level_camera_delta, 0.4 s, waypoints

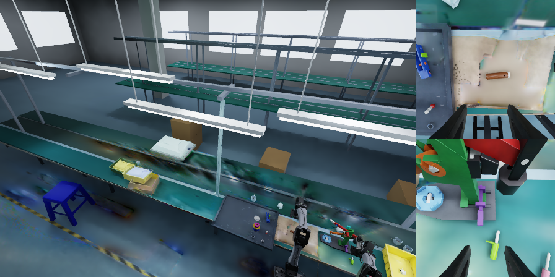R 1193 1629 838, 24 79 57, 93 -1 -38, 45. L 778 1538 1083, 12 96 26, 92 -2 -39, 53. Camera 1754, 0 54 84, 100 0 0

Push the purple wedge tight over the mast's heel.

R488546505518500493501 L500500500500500500501
